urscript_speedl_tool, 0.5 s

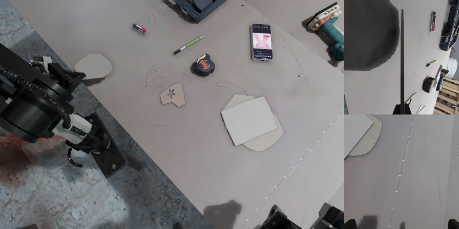R 272 532 -78, 36 78 51, 82 0 -58, 93. L -285 607 328, 55 58 60, 38 -81 45, 3. Camera 699, 0 95 31, 100 0 0

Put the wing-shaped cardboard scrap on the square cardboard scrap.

speedl(in_tool([-0.002, -0.002, 0.001, 0.01, 0.01, 0.01]), a=5) # right
rq_move(0) # right
speedl(in_tool([-0.150, 0.139, 0.053, 0.12, -0.39, 0.28]), a=5) # left
rq_move(255) # left
